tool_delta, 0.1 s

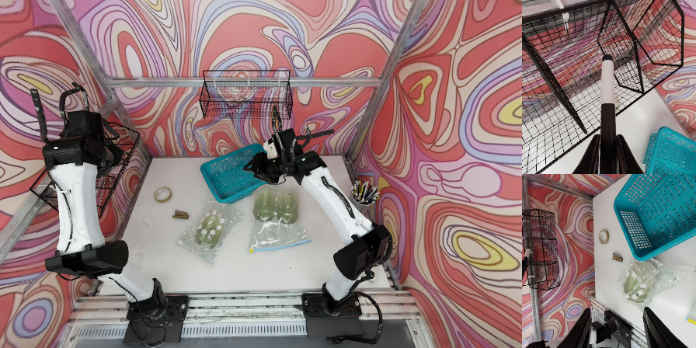R -34 564 477, -72 61 33, 65 76 2, 45. L -491 504 468, -43 74 51, 53 -25 81, 13. Camera 897, 0 77 64, 100 0 0

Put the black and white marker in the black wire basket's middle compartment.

R494511505497497500499 L497498495500499499487
